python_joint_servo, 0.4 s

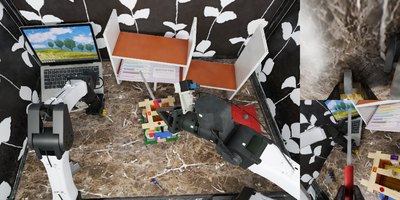R joints 46 71 65 -20 -5 38, 271 -7 307, 57 70 -43, 41 -70 -58, 12. L joints -4 128 95 -57 7 -88, 415 258 12, -1 -12 -99, 100 -9 0, 32. Camera 22 40 818, 49 -2 -87, -3 -100 1
right.servo_j([0.798, 1.232, 1.141, -0.353, -0.086, 0.660])
right.gripper.move(0.012)
left.servo_j([-0.067, 2.229, 1.652, -1.002, 0.121, -1.540])
left.gripper.move(0.032)

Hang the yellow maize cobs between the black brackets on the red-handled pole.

right.gripper.move(0.000)
left.servo_j([-0.067, 2.229, 1.657, -1.017, 0.121, -1.536])
left.gripper.move(0.018)
